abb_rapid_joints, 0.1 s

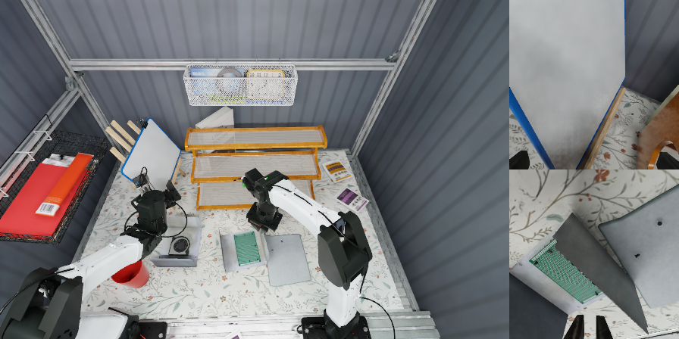R joints 34 109 90 -72 -7 62, 284 -88 115, -7 11 -99, -48 -88 -6, 10. L joints -18 80 38 23 -34 -24, 407 269 190, 92 29 -28, 35 -91 21, 92. Camera -79 -46 880, 63 -3 -77, -3 -100 1
T_ROB_R: MoveAbsJ [34.0,108.9,90.3,-71.6,-7.3,62.1], vmax, fine, tool0;
T_ROB_R: g_MoveTo 9.9;
T_ROB_L: MoveAbsJ [-18.1,80.3,37.7,22.9,-33.9,-24.0], vmax, fine, tool0;
T_ROB_L: g_MoveTo 92.4;

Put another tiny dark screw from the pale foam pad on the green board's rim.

T_ROB_R: MoveAbsJ [28.1,99.5,80.4,-68.2,-13.4,81.8], vmax, fine, tool0;
T_ROB_R: g_MoveTo 15.4;
